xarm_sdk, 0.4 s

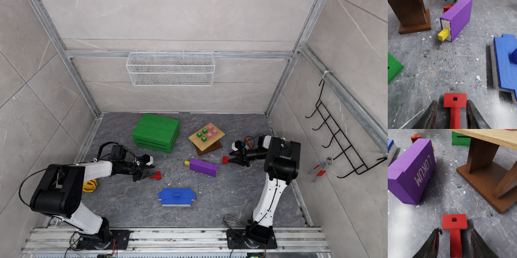R 371 -269 46, 16 85 -50, 98 -18 1, 37. L 287 136 63, 18 -84 -52, -98 -18 -4, 35. Camera -138 -54 877, 65 -1 -76, -1 -100 1
right.set_servo_cartesian([371.4, -269.0, 46.1, 179.3, -60.2, 80.5])
right.set_gripper_position(342)
left.set_servo_cartesian([286.6, 136.2, 63.2, -175.8, -58.5, -83.0])
left.set_gripper_position(321)

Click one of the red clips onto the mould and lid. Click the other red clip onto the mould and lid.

right.set_servo_cartesian([371.5, -268.9, 46.3, 179.3, -60.3, 80.5])
right.set_gripper_position(333)
left.set_servo_cartesian([281.0, 144.4, 45.3, -179.6, -59.9, -80.2])
left.set_gripper_position(328)
